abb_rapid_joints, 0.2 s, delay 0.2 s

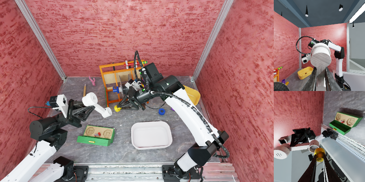R joints 36 89 108 -71 -53 49, 192 3 383, -17 86 -49, 0 -49 -87, 17. L joints -20 45 33 56 51 -37, 161 109 439, 17 -88 44, -98 -19 1, 18. Camera -131 -60 883, 63 -1 -77, -1 -100 0
T_ROB_R: MoveAbsJ [35.6,88.7,107.9,-71.3,-52.9,49.4], vmax, fine, tool0;
T_ROB_R: g_MoveTo 16.6;
T_ROB_L: MoveAbsJ [-20.2,44.8,32.5,56.3,50.7,-36.6], vmax, fine, tool0;
T_ROB_L: g_MoveTo 18.0;

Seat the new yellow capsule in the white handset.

T_ROB_R: MoveAbsJ [35.6,86.7,108.1,-68.7,-54.6,48.9], vmax, fine, tool0;
T_ROB_R: g_MoveTo 1.8;
T_ROB_L: g_MoveTo 2.9;
